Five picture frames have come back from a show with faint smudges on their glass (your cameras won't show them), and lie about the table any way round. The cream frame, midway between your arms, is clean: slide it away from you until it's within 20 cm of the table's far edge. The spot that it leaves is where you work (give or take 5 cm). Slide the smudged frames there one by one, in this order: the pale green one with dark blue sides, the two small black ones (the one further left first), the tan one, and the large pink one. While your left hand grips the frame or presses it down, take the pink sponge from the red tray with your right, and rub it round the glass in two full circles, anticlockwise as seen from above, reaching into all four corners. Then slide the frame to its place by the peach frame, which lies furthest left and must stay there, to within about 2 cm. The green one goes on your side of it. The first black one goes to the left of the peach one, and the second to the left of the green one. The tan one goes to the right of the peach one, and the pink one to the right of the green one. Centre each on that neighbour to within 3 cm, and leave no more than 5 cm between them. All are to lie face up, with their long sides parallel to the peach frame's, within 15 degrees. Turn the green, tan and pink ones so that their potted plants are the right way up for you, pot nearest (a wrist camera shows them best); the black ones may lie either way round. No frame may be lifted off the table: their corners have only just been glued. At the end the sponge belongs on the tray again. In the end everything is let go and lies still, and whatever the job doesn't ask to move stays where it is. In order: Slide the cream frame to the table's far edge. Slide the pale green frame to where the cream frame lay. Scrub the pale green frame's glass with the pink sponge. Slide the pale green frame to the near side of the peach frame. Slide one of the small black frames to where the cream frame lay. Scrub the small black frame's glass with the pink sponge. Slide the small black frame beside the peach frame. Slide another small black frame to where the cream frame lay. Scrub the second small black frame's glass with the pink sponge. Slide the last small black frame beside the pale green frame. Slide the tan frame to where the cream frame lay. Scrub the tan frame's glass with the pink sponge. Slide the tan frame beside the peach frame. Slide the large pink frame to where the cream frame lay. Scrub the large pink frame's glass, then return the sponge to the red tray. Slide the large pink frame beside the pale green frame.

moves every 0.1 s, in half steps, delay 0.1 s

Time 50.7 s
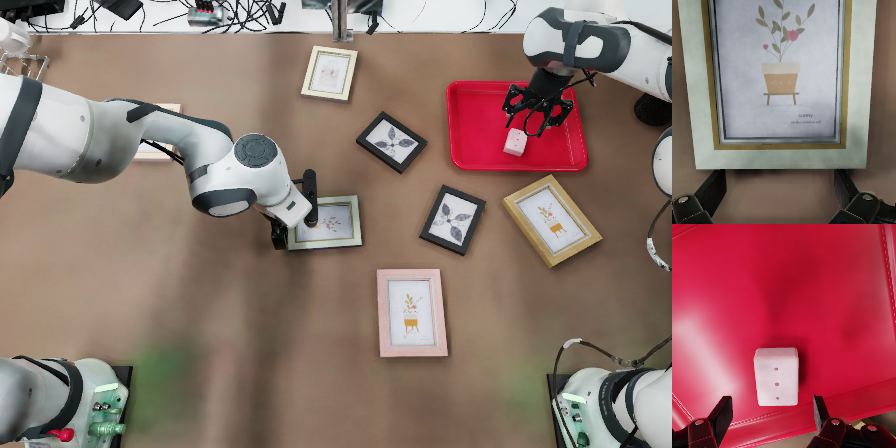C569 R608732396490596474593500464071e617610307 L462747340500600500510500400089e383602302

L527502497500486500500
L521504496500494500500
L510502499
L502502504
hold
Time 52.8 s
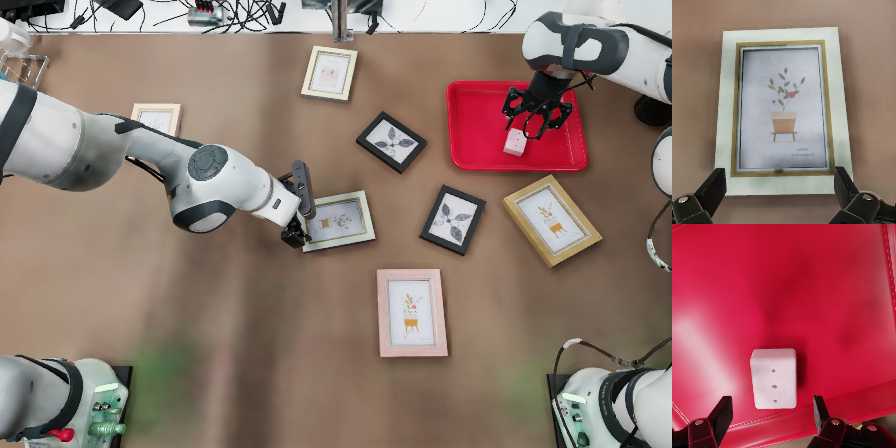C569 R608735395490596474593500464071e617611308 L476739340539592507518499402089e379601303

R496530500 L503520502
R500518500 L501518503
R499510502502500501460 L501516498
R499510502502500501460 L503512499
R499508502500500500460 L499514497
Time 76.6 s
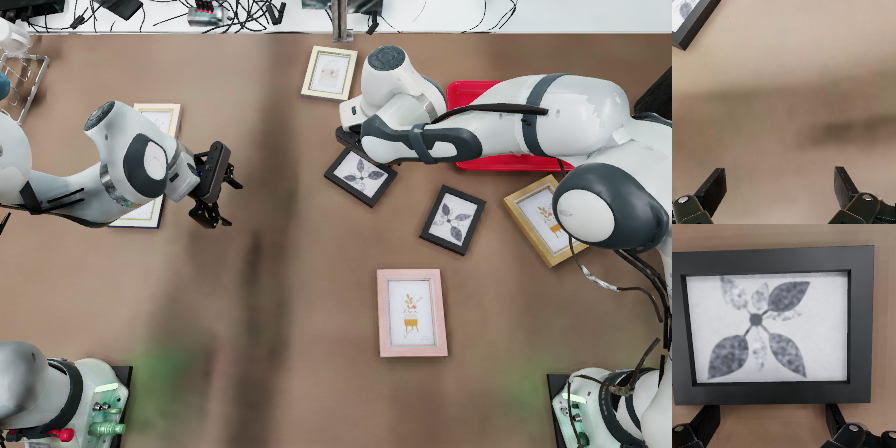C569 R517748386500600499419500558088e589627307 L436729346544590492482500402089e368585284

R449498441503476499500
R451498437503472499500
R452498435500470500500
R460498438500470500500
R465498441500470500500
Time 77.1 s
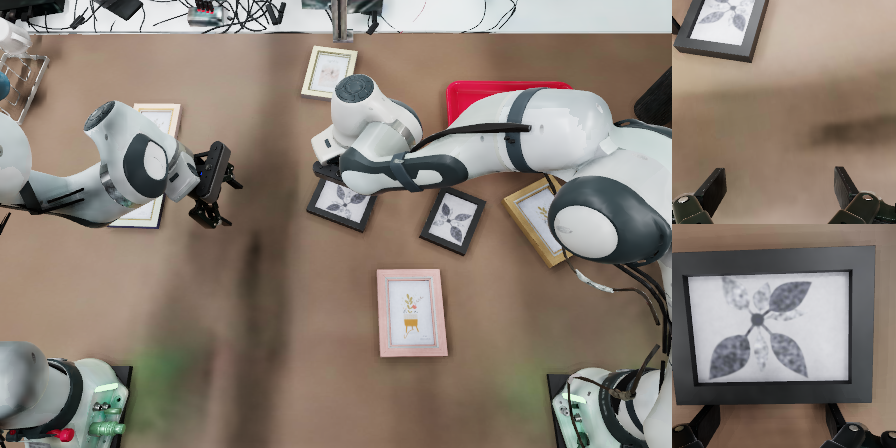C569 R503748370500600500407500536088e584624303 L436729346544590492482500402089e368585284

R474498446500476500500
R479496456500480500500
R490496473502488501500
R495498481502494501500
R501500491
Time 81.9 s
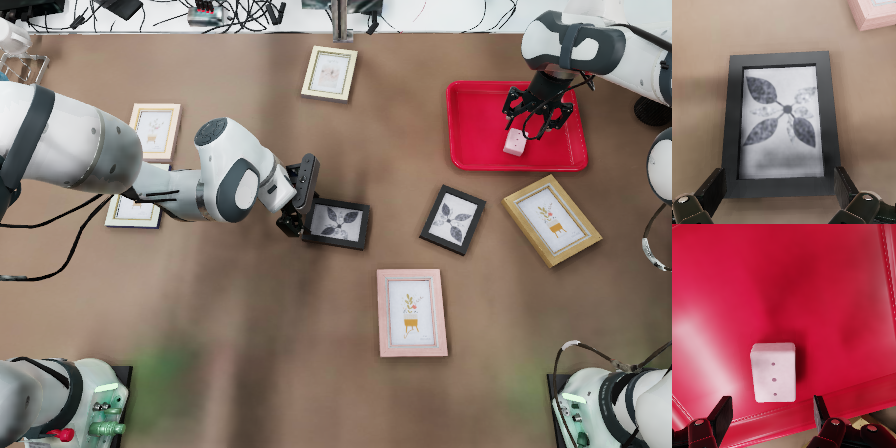C569 R608733394490596474593500463071e614609306 L480739344544590492482500402089e387601300

R496500502
R495500501
R496500502
hold
hold
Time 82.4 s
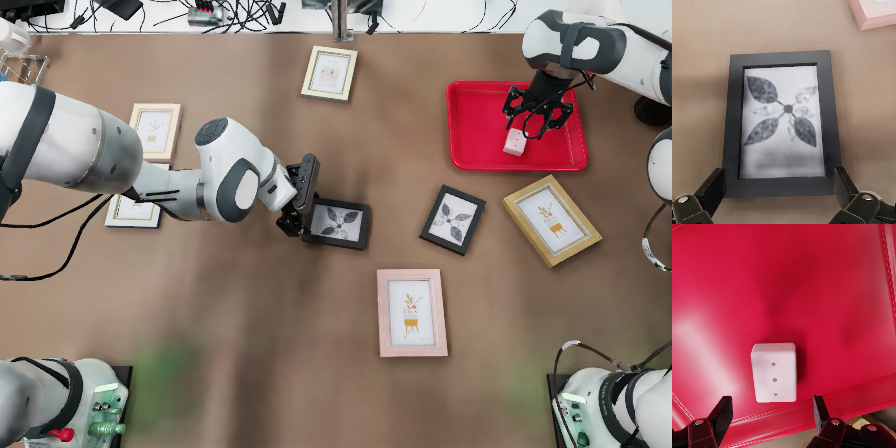C569 R608732394490596474593500463071e614609306 L480739344544590492482500402089e387601300

hold
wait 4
R500512500 L503508499
R498524499 L505518499
R499534502 L504522500
R498534503 L502520501
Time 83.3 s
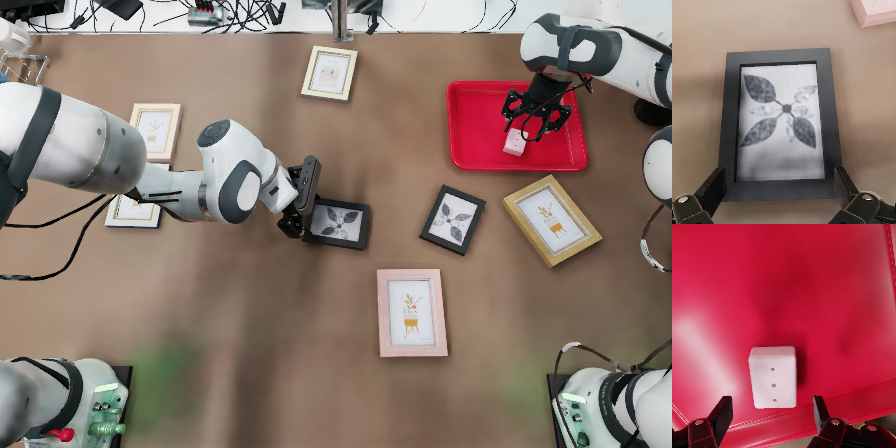C569 R608736394490596474593500463071e614611307 L481741343543590492482500402089e387602301

R498524503 L499514502
R499516502 L500512500
R499508502500500500460 L500512500
R500508500500500500460 L498514499
R499506502500500500460 L498514499
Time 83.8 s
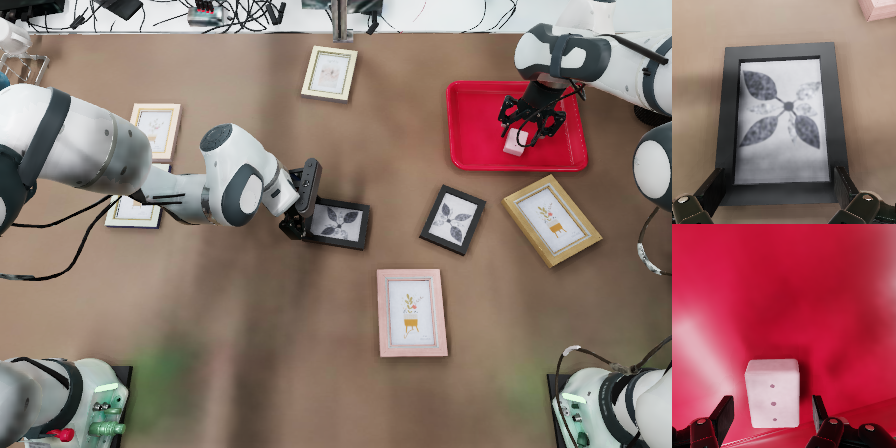C569 R608741394490596474593500463064e613614309 L481743344544590492482500402089e388604302

R499502502500500500460 L497514498
R499498502502500501460 L498514496
R500500500500500500460 L498512496
R501500498500500500465 L498512496
R501500498500500500465 L498512496
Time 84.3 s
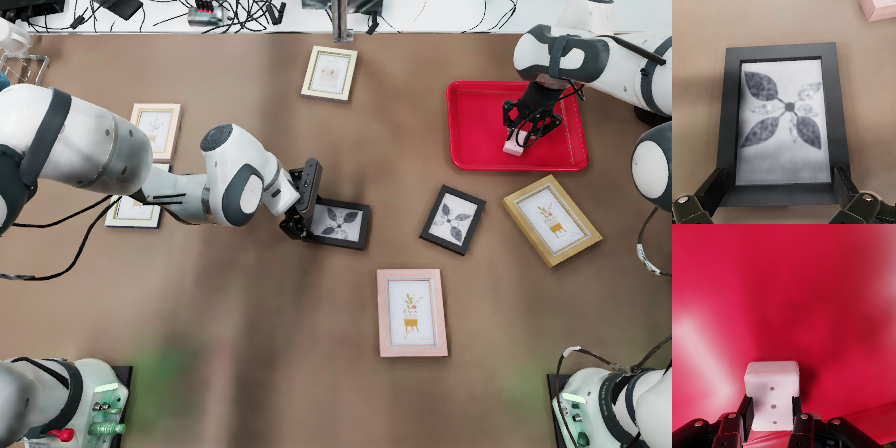C569 R607741395490596474593500463035e613614309 L481743344544590492482500402089e388604302

R501484498500500500465 L498512496
R501468498 L498512496
R491446495500504500490 L498512496
R484438488501506498490 L498512496
R455458474502514497490 L498512496
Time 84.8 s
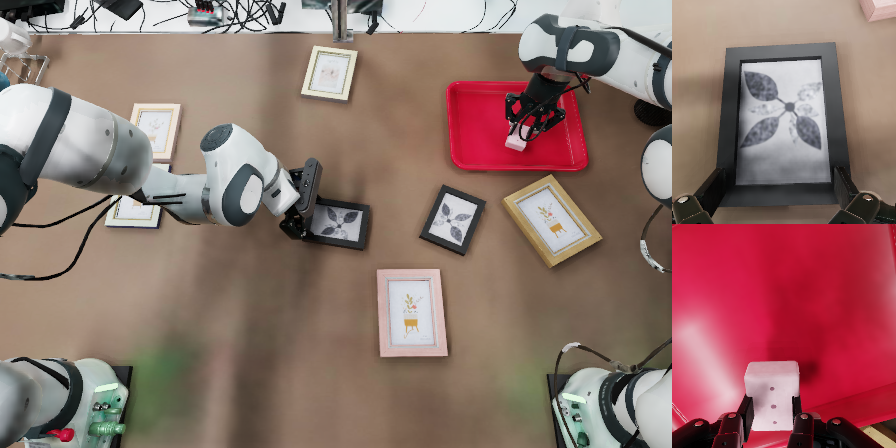C569 R606734394489596474592500461035e613610306 L481743344544590492482500402089e388604302

R433482464503522495490 L498512496
R402504450505532496490 L498512496
R387504444505538496490 L498512496
R379498438504540498490 L498512496
R378496439504540498490 L498512496
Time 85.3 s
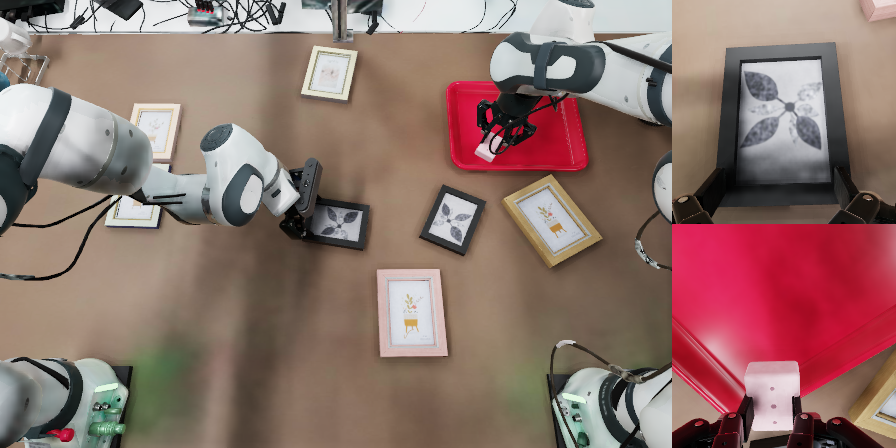C569 R583730383486597480578498438035e607600296 L481743344544590492482500402089e388604302

R383500440504542498490 L498512496
R380500440505542499490 L498512496
R380500440504540500490 L498512496
R382500441502540501490 L498512496
R381500443502542501490 L498512496
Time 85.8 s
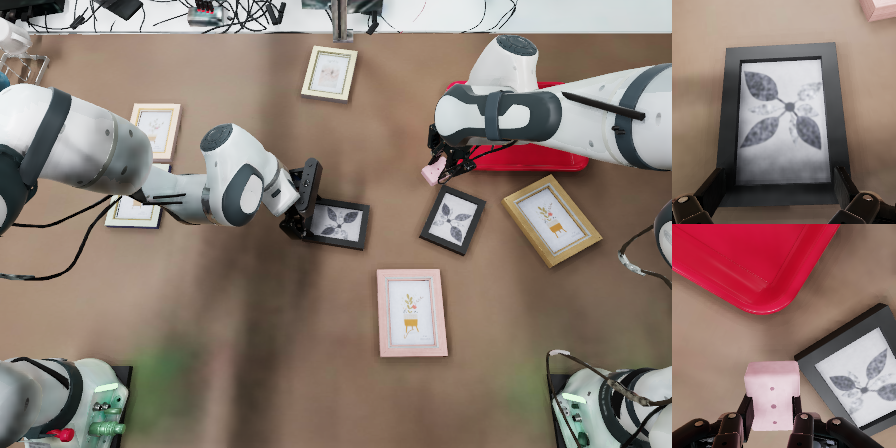C569 R550730367481598489549499413035e598595285 L481743344544590492482500402089e388604302

R379498442502542501490 L498512496
R378498439501540503490 L498512496
R381498443501540503490 L498512496
R383500447501540503490 L498512496
R383504447500540504490 L498512496
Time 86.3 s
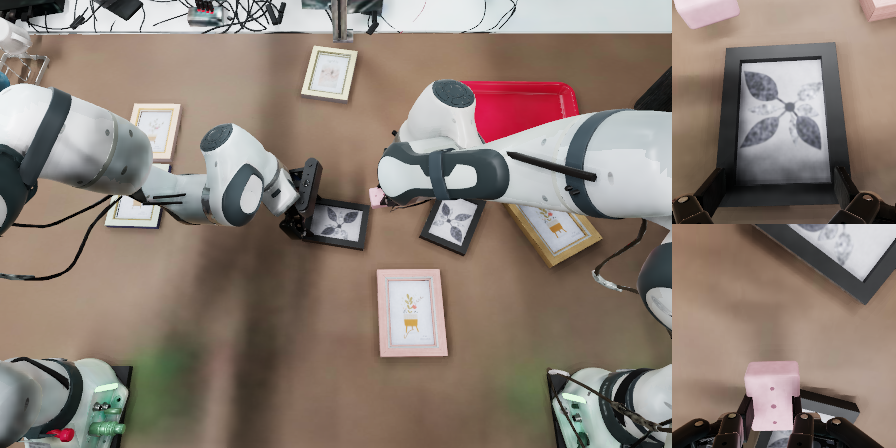C569 R517729351476597497512500401035e588594276 L481743344544590492482500402089e388604302

R397504455500534504490 L498512496
R414502465501530503490 L498512496
R440508477501522503490 L498512496
R454514483501514503490 L498512496
R481530496500508500490 L498512496
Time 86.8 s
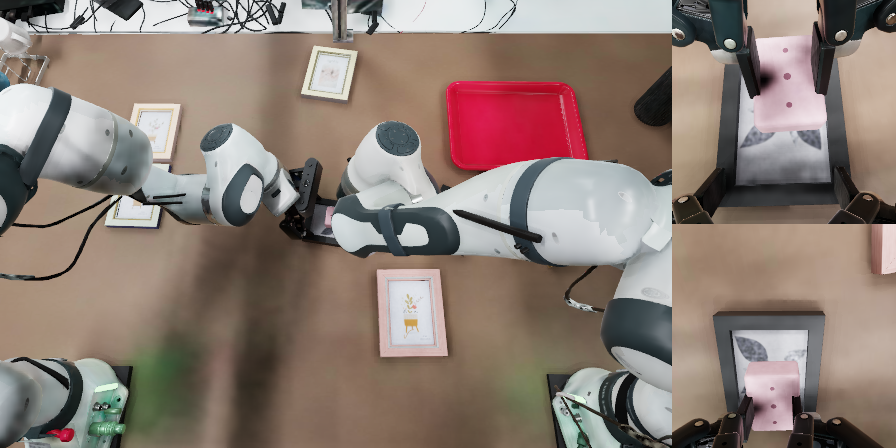C569 R494731339473596504485500401035e578598271 L481743344544590492482500402089e388604302

R492536502 L498512496
R498534503 L498512496
R498528503 L498512496
R497518501 L498512496
R497516501 L498512496
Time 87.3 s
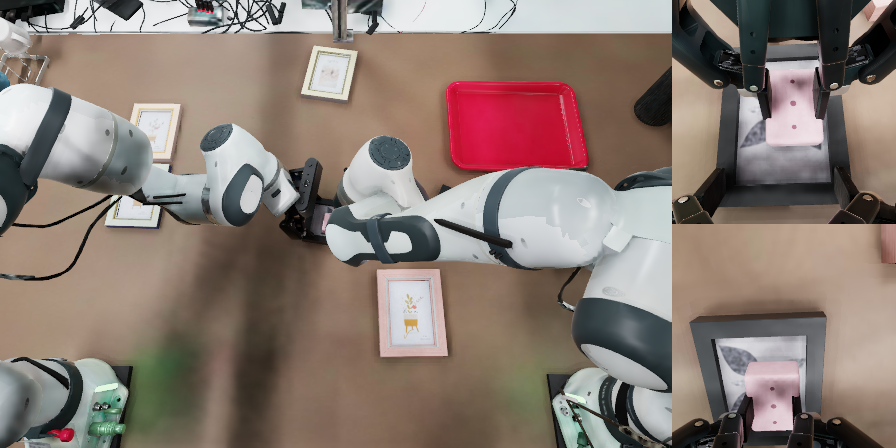C569 R493739339474596504483500402035e574602272 L481743344544590492482500402089e388604302

R497512501 L498512496
R497510501 L498512496
R497506501 L498512496
R497506501 L498512496
R497506501 L498512496
R497506501 L498512496
R497506501 L498512496
R497506501 L498512496
R497506501 L498512496
R497506501 L498512496
R508508493 L498516496
R521510484 L498518496
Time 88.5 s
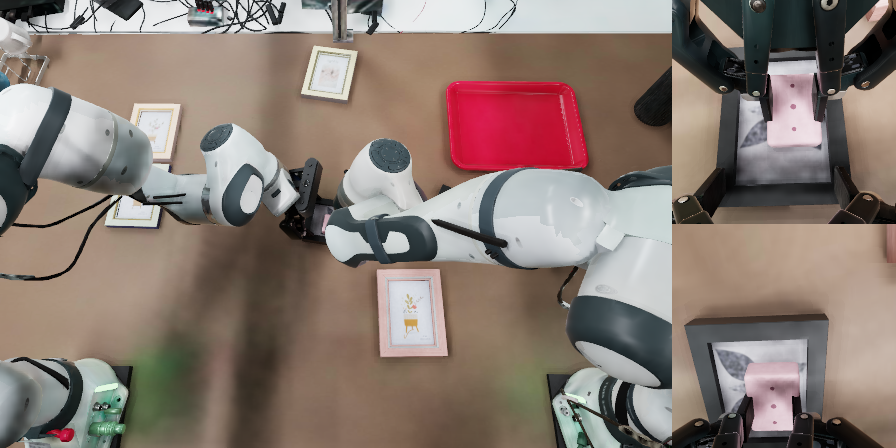C569 R493740339473596504483500402035e573603273 L481743344544590492482500402089e388604302

R532510481 L498518496
R539510481 L496518495
R529510510 L495518497
R522510534 L493518496
R518510545 L493518496
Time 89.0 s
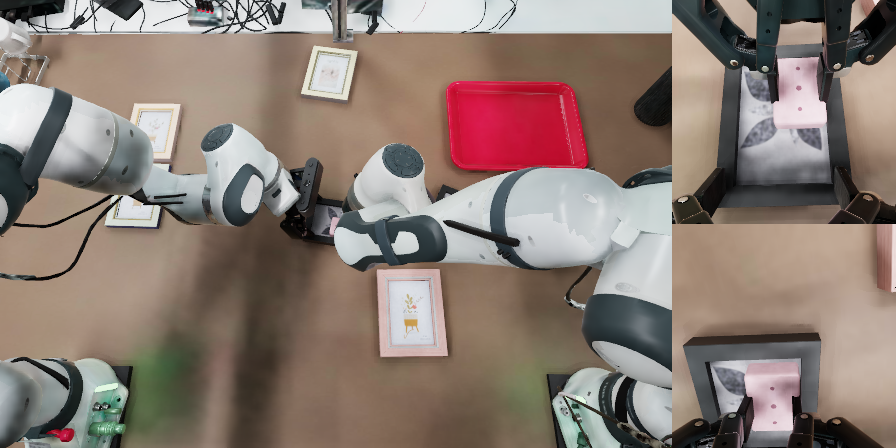C569 R497740338473596504483500402035e576601273 L482743344544590493482501402089e388604302

R514512545 L492518493
R490510526 L492518493
R471510518 L492518493
R454510515 L492518493
R445510512 L492518493
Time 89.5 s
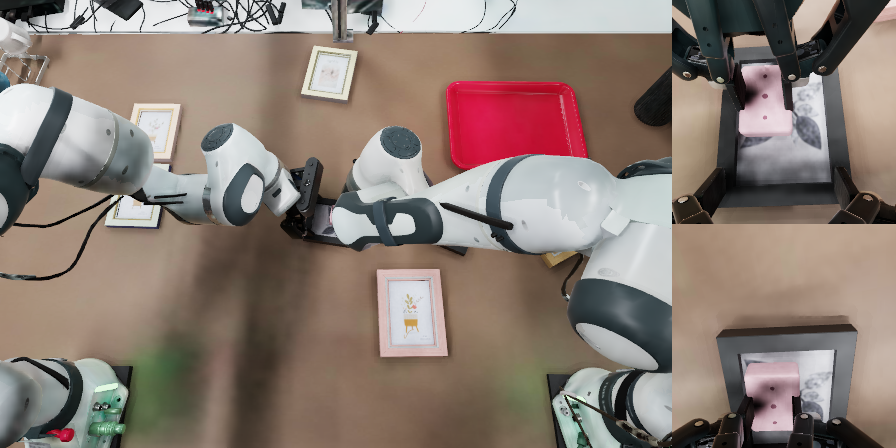C569 R495740345473596504483499402035e575604276 L482743344544589493482501402089e388604303

R454512508 L492518493
R464512507 L492518493
R477510484 L492518493
R482510462 L492518493
R487512451 L492518493
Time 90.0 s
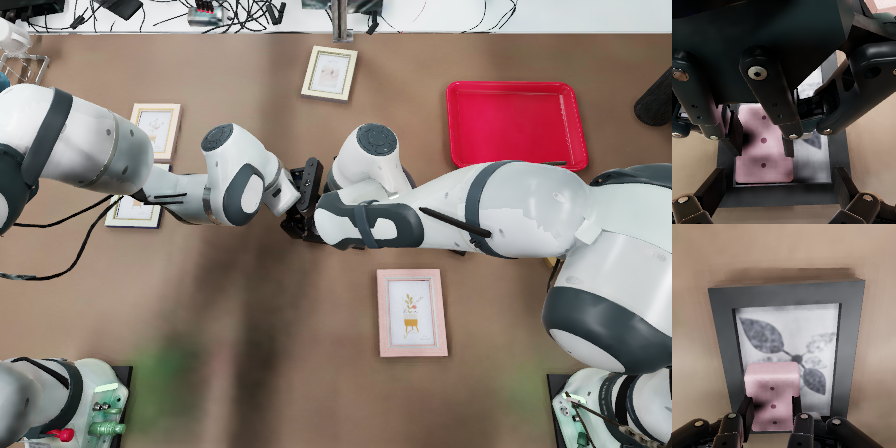C569 R487740346473596505482500402035e571608275 L482743344544589493482501402089e388604303

R491514447 L492518493
R514514464 L492518493
R534514473 L492518493
R551512479 L492518493
R562512485 L492518493
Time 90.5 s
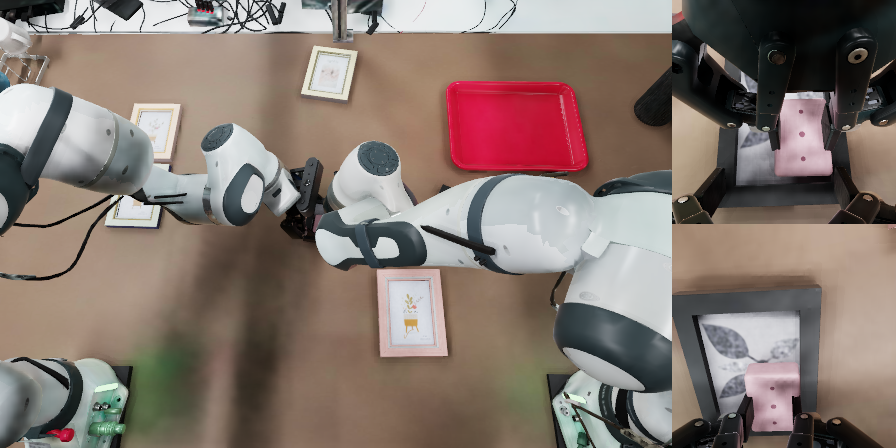C569 R488740339472596505482500402035e571605272 L482743344544589493482501402089e388604303

R555510488 L492518493
R545510489 L492518493
R529510510 L492518493
R521510533 L492518493
R516510544 L492518493
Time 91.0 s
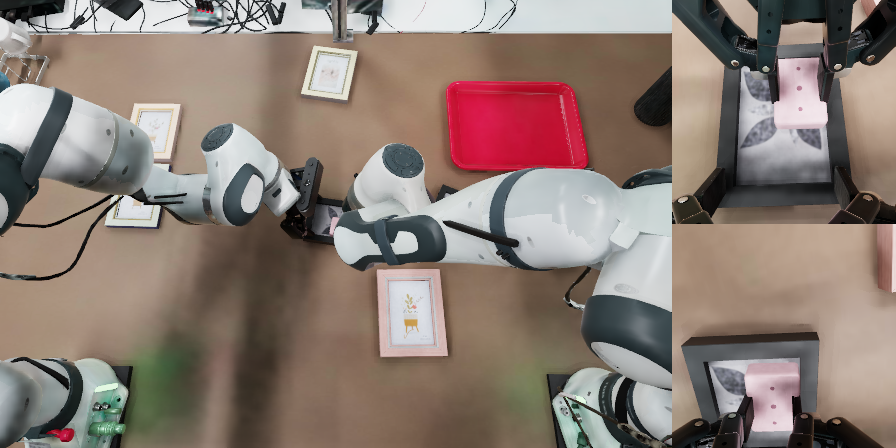C569 R497740338473596504483499402035e575601273 L482743344544589493482501402089e388604303

R514510547 L492518493
R491510527 L492518493
R471510518 L492518493
R453510514 L492518493
R445510512 L492518493
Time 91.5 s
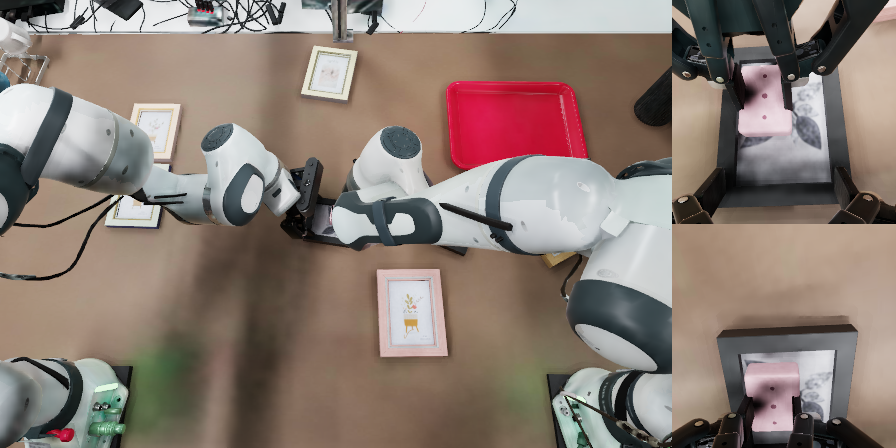C569 R495740345473596504483499402035e574604276 L482743344544589493482501402089e388604303

R454510508 L492518493
R464510507 L492518493
R477512484 L492518493
R482510462 L492518493
R488512449 L492518493
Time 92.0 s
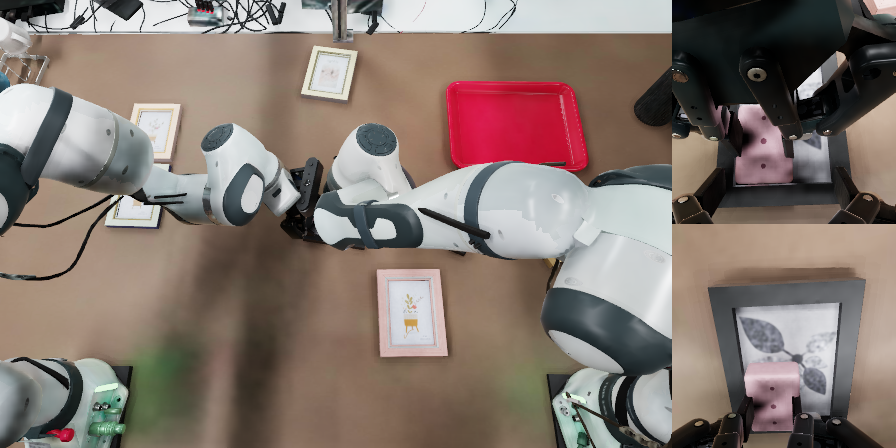C569 R487740346473596505482500402035e570608275 L482743344544589493482501402089e388604303

R490512446 L492518493
R514514464 L492518493
R533514475 L492518493
R553512480 L492518493
R563510483 L492516493
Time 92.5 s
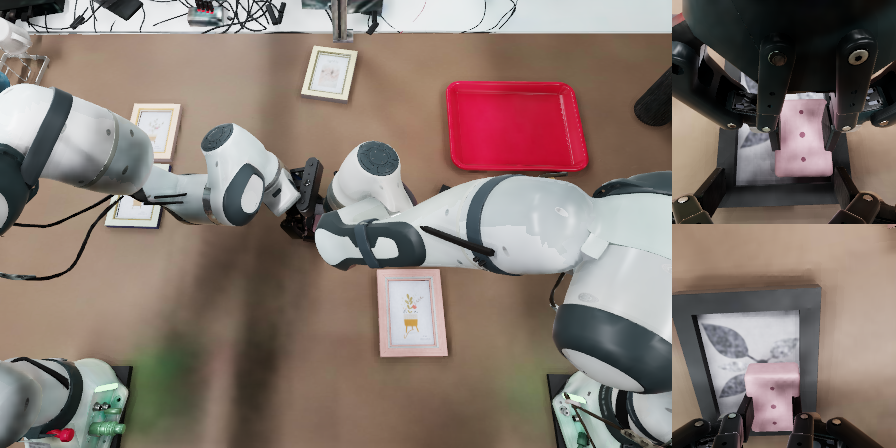C569 R488740339472596505482500402035e571605272 L482743344544589493482501402089e388604303

R556510486 L492518493
R544510488 L492518493
R523510516 L492518493
R512510539 L492518493
R506510538 L492518493
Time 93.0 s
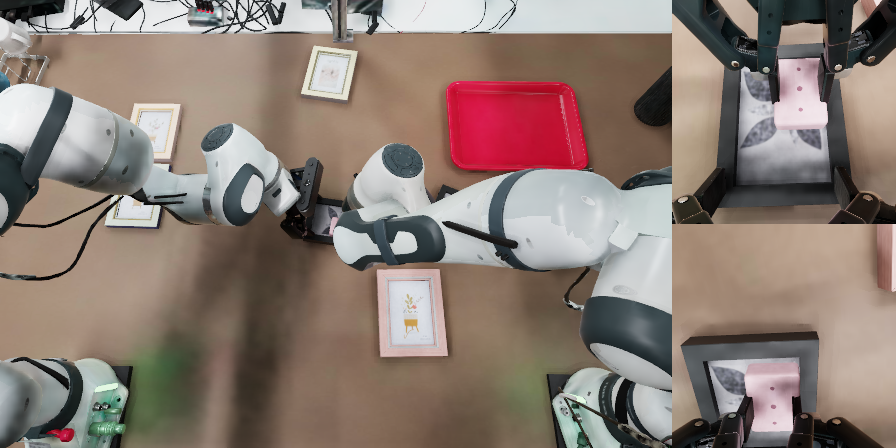C569 R497740338473596504483499402035e575601272 L482743344544589493482501402089e388604303

R504510521 L492518493
R503510502 L492518493
R503510499 L492518493
R503510499 L492518493
R503510499 L492518493
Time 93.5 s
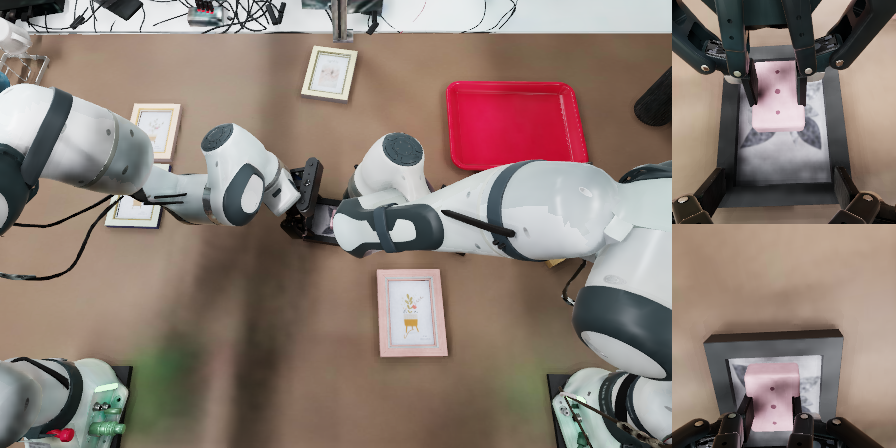C569 R497740342473596504483499402035e575602274 L482743344544589493482501402089e388604303

R503510499 L492518493
R503510499 L492518493
R503494499 L492518493
R503480499 L492518493
R510454503501498498490 L492518493
R518434505500494500490 L492518493
R546452517499486497490 L492518493
R567480527500478496490 L492518493
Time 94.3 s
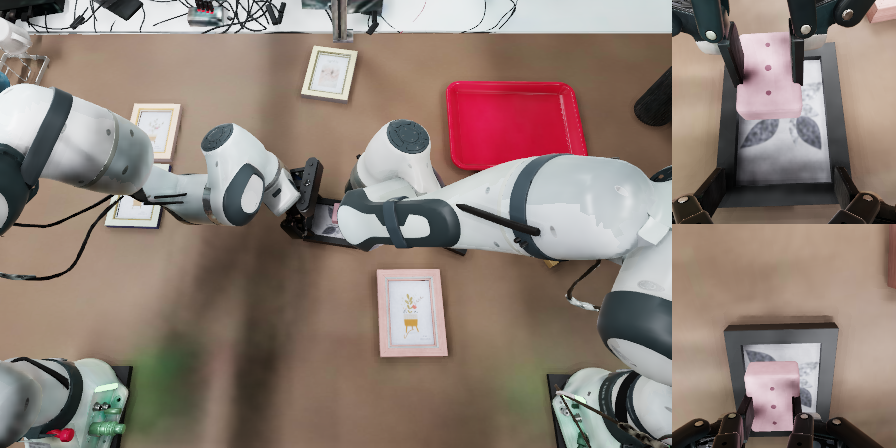C569 R500731343473596504486500401035e580598272 L482743344544589493482501402089e388604302

R598502547501470494490 L492502493
R608498553500462496490 L492488493
R620494555500458496490 L501460494499498506500
R620496555500458496490 L514436496500498507500
R617500553499458497490 L544450491503500515485
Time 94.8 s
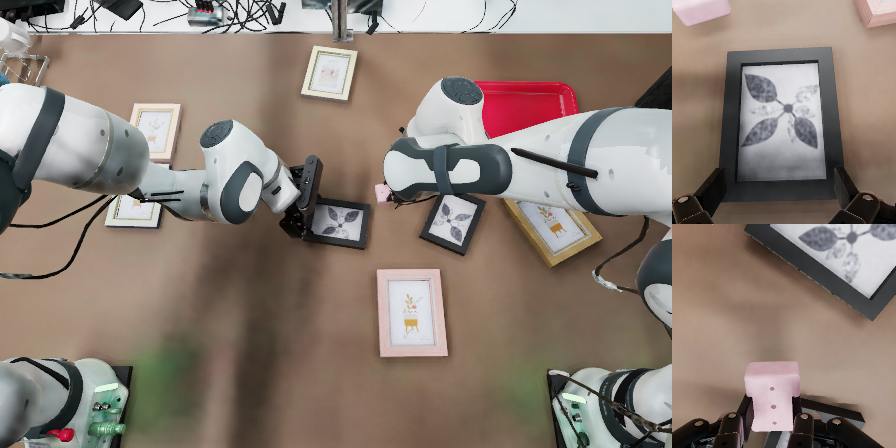C569 R527730356478597496519501402035e590594278 L482738344542590492483500402089e390602299

R618498556498458499490 L561482486503500523485
R620496560498458499490 L592504488506498533488
R618500559498458499490 L608502488506498538500
R614502558498458499490 L602502494506498538500
R617502560497458501490 L589504498506498533500
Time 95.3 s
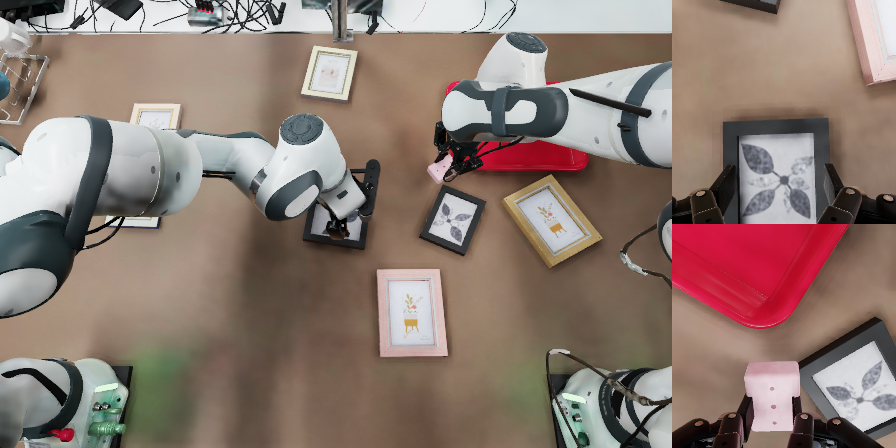C569 R560730371482598488556500417035e600595287 L503733339518598496483499401075e408604287

R620498560496458500490 L565512503506498526500
R618500559495458501490 L557516498503498518500
R611500559496458502490 L531522499501500510500
R610500558496460502490 L510522503
R595502548496468502490 L499510502
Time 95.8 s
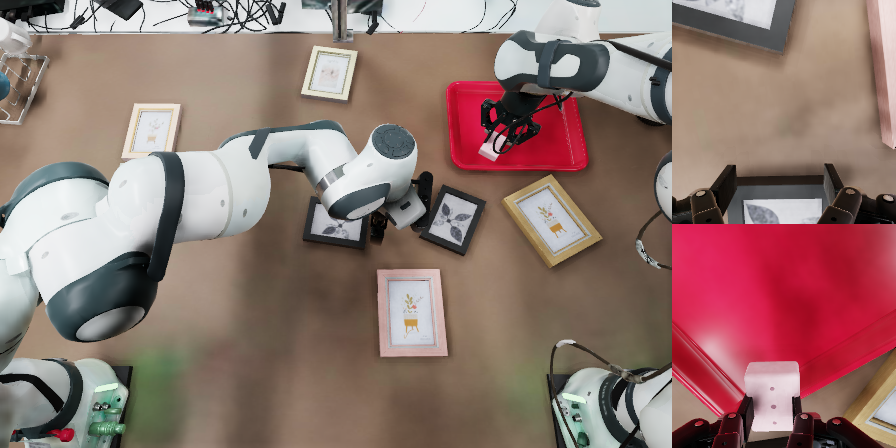C569 R591730386487597479584499445035e609602298 L517738338500600500484500401075e423620285

R578508540496472502490
R550530529497480501490
R530546520497488501490
R511544509
R503532506
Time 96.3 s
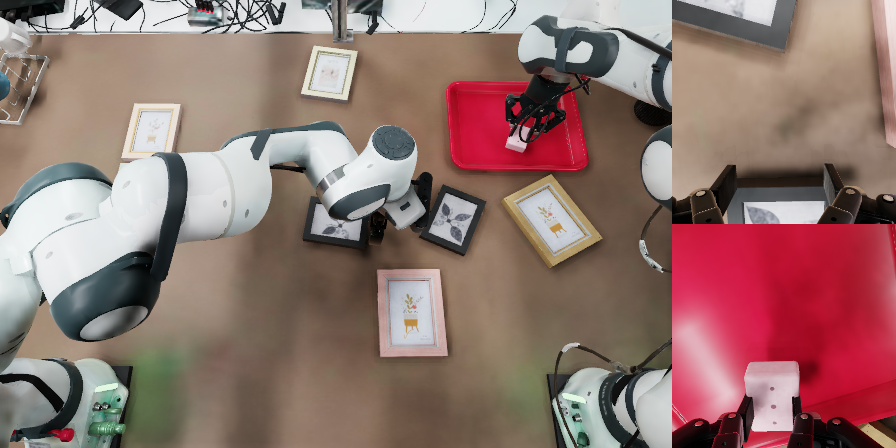C569 R607737394490596474593500462035e613611307 L517738338500600500484500401075e423620285

R498518503
R497518501
R501512503
hold
hold
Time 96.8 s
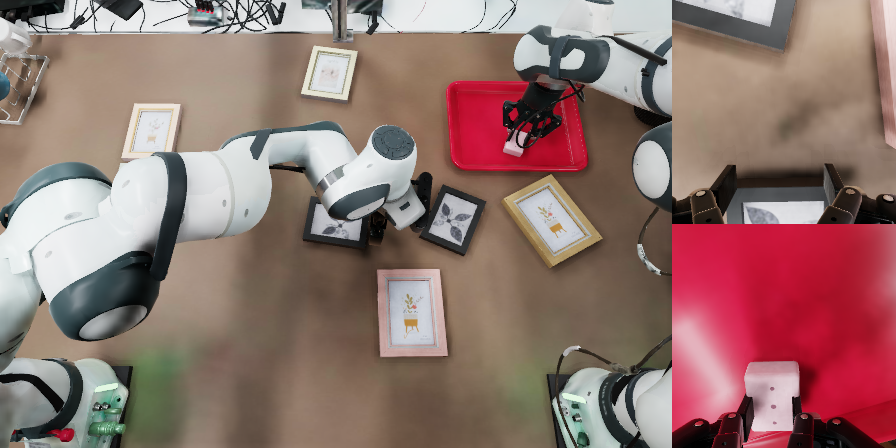C569 R607741394490596474593500463035e613614309 L517738338500600500484500401075e423620285

hold
hold
R499500502500500500537 L500510500
R499500502500500500537 L499520502
R500500500500500500537 L500530504
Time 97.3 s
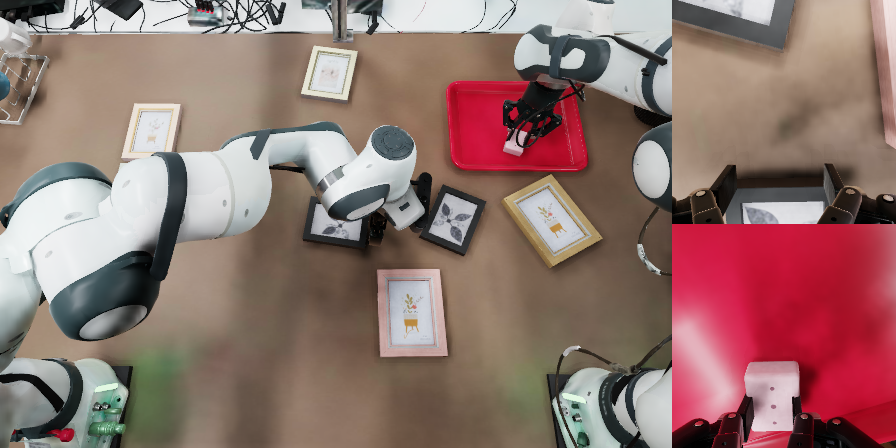C569 R607741394490596474593500463038e613614309 L517739338500600500484500401075e423621285

R500500500500500500529 L499532506
R500500500500500500521 L492522507
R500500500500500500512 L484514507
R499486497 L474506508500494500500
R499474497 L471504511500490500500
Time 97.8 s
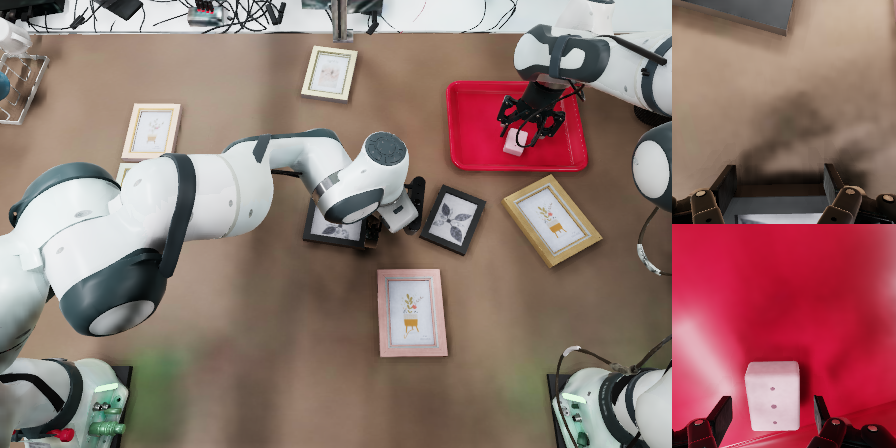C569 R607741395490596474593500463072e613613309 L515745339500600499485499401075e423622287

R494460487503486502500 L451502518500482500500
R491458476507474504500 L435500525502474501500
R481474457513458505500 L420500523502472501500
R477490448517446507500 L419498516500472500500
R471498437517440507500 L419500509500474500500
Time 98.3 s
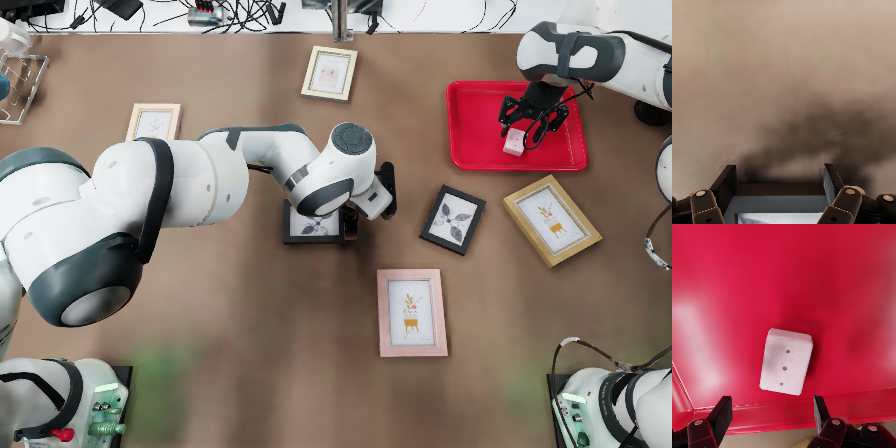C569 R604733389491597478599506487072e614604302 L499746344500600499505499400075e417615288

R471494437518434505500 L414500509500476500500
R471490437518432505500 L417500501502478501500
R471492435519434504500 L417500496502478501500
R472494436517434503500 L418500490501480498500
R471494437515432502500 L417498487501484498500
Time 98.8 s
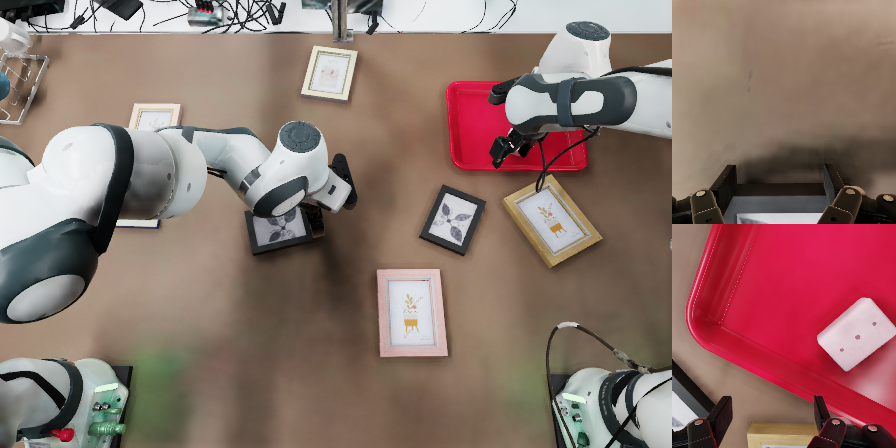C569 R595732373496599489586509550072e614592288 L477746345499600499527500404075e408604286

R475492444512440500500 L415498483500486500500
R479494451513448498500 L420498479500488500500
R485494462511458497500 L423500474500492500500
R487496467508468498500 L419500472
R492496482504478498500 L421500469
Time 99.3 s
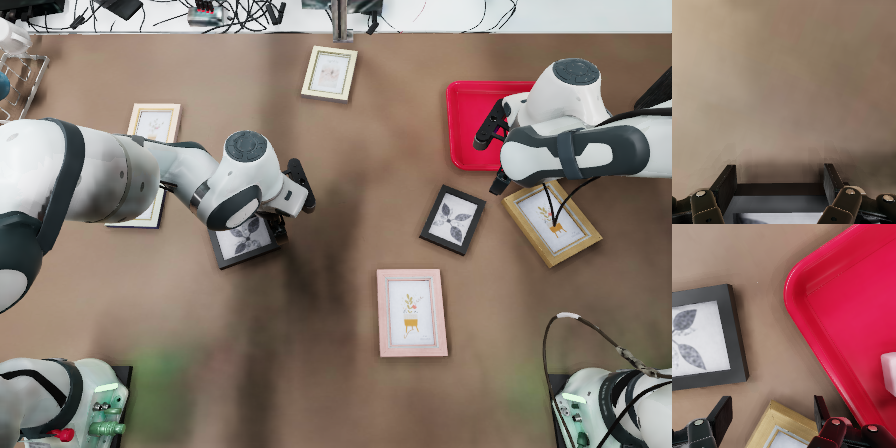C569 R589730360500600498552502585072e615585278 L455746340500600499537499407075e399595283

R495498488503486499500 L423498470503504499500
R499498495 L435500472503506499500
L446498474500506500500
L465498485
L479498493500504500500
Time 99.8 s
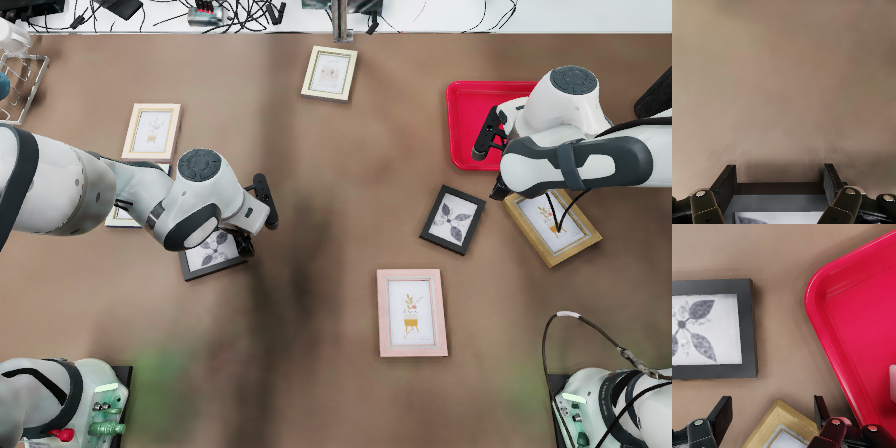C569 R588730359500600500544500590072e615584276 L438745332500600499534500406075e391589280

L495500497
hold
hold
hold
hold
R495504485500502500517 L489500498
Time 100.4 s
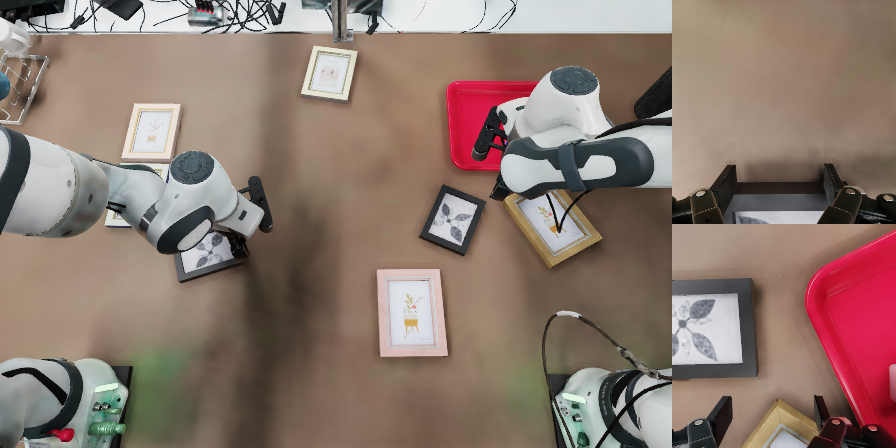C569 R588730358500600500544500590072e615584275 L436745331500600500532500405075e390588279

R490508469500500500517 L479500493500502500500
R477518431500500500515 L451500481500508500500
R469526406500500500506 L435500472500510500500
R469530406 L423500465500516500500
R475530423 L426498464501522498500
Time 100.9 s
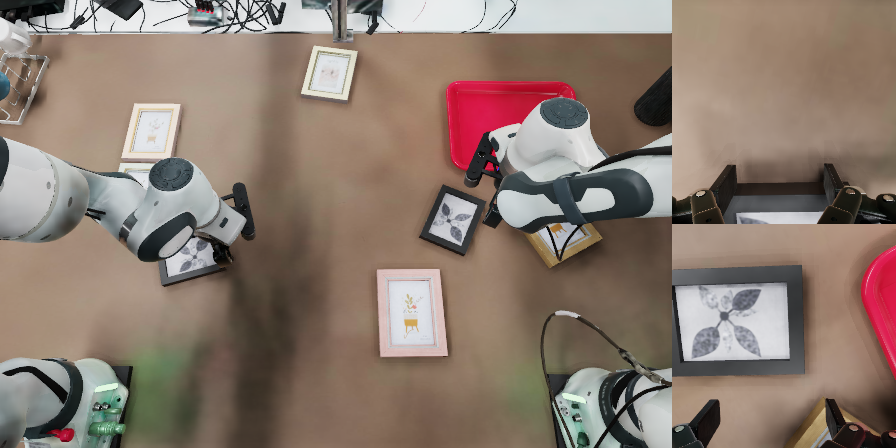C569 R583734343500600499544501590088e614582272 L425745327499600499526499404075e385586277

R489528459 L424498463501526498500
R494526483 L421498464500530500500
R499516502 L420500470500528500500
R499508502 L421498478500526500500
R499500502 L417500487500520500500
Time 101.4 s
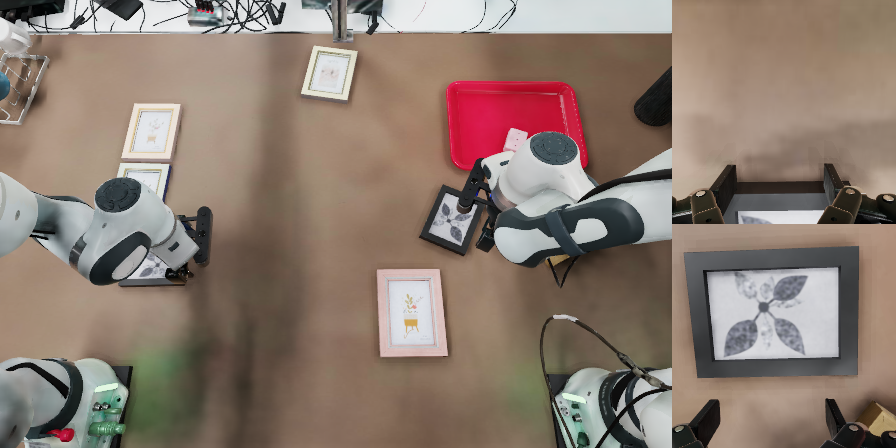C569 R580740334500600500544500590088e613583271 L405745319499600499501499400075e376581273

L418498494500512500500
L416500502498508499500
L414500501498508499500
L416498505498502499500
L419498509500496500500
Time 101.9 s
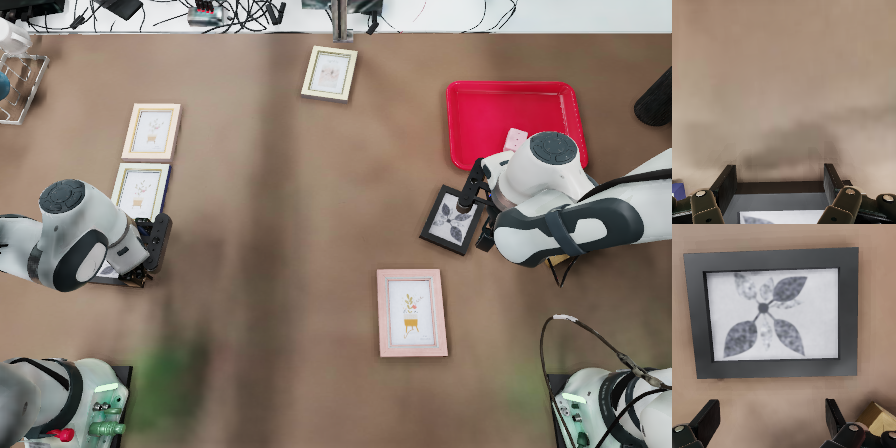C569 R580740334500600500544500590088e612583271 L383745318500600498492498400075e368580271

L417498512500492500500
L415500511500492500500
L415500507
L416500502500502500500
L416500498501508498500
